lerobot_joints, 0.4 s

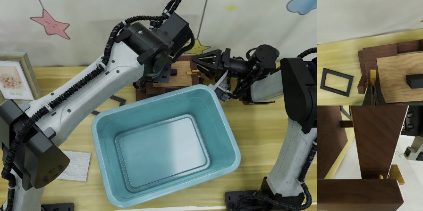R joints -1 128 50 78 -76 -90, 408 -154 97, 26 97 0, 1 0 100, 20. L joints -47 127 119 -69 -15 -35, 362 -14 129, 33 1 -94, -16 -98 -7, 4. Camera 59 -5 726, 32 -5 -95, -6 -100 3
{"right_j1.pos": -1.1, "right_j2.pos": 128.4, "right_j3.pos": 49.6, "right_j4.pos": 78.1, "right_j5.pos": -76.3, "right_j6.pos": -90.2, "right_grip.pos": 21, "left_j1.pos": -46.7, "left_j2.pos": 126.9, "left_j3.pos": 119.4, "left_j4.pos": -69.3, "left_j5.pos": -14.6, "left_j6.pos": -35.1, "left_grip.pos": 5}

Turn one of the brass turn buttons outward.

{"right_j1.pos": -1.1, "right_j2.pos": 128.2, "right_j3.pos": 49.8, "right_j4.pos": 78.0, "right_j5.pos": -76.3, "right_j6.pos": -90.8, "right_grip.pos": 12, "left_j1.pos": -46.6, "left_j2.pos": 126.6, "left_j3.pos": 118.5, "left_j4.pos": -68.4, "left_j5.pos": -14.0, "left_j6.pos": -51.3, "left_grip.pos": 32}
